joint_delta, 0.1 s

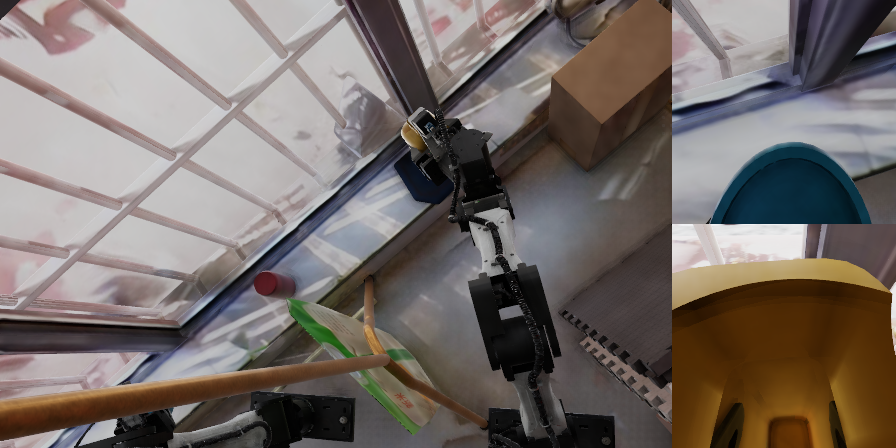R joints 15 123 73 21 -25 -13, 528 -11 225, 65 62 -43, 69 -73 -1, 61. L joints 109 116 55 -22 37 81, -9 575 106, 54 28 -80, 43 -90 -3, 54. Camera 154 -202 1429, 16 28 -95, 4 -96 -28

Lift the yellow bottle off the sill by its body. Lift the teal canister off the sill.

R460515591581627573481 L518604692439512445483
